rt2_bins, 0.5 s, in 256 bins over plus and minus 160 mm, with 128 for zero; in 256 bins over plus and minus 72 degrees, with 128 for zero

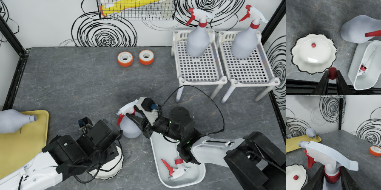R 334 29 159, 47 87 -15, 88 -48 -2, 32. L 205 107 138, 32 -18 -93, 41 -86 30, 16. Camera 6 1 845, 50 -1 -87, -2 -100 0

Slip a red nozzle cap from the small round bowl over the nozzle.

0 131 127 132 129 128 134 183 143 123 167 152 89 61 229
